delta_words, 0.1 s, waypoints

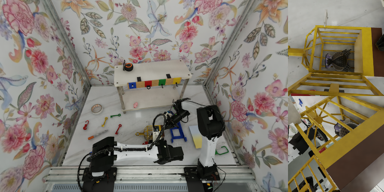R 124 786 361, -76 48 -44, 61 77 -21, 0. L 60 749 272, -7 70 71, 99 -1 10, 45. Camera 878, -1 77 64, 100 1 0

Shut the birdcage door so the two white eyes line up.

R right 6 down 15 away 1 tipaway 1 ccw 2 tipright 3 L up 4 tipaway 2 cw 1 tipleft 1 open 1
